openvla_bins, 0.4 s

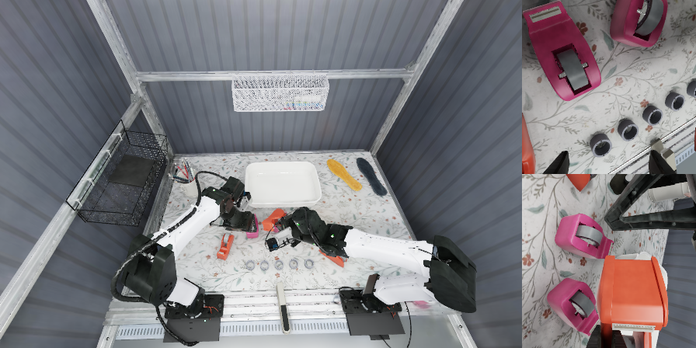R 67 190 794, -59 0 81, -28 -94 -21, 9. L -51 208 807, 42 58 70, 87 -4 -50, 59. Camera 886, -1 -63 -77

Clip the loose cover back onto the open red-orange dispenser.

139 112 116 93 143 162 0 131 125 134 128 128 127 159
